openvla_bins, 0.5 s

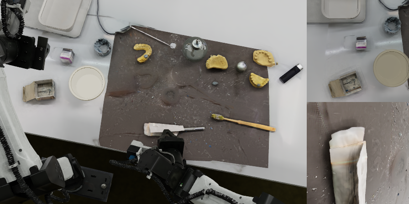R 36 96 1077, -10 -55 83, 7 -84 -54, 19. L -284 -128 847, 11 -23 97, 97 23 -6, 94. Camera 1101, 0 -24 -97

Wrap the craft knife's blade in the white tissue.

129 117 93 66 138 119 128 128 128 128 128 128 128 255
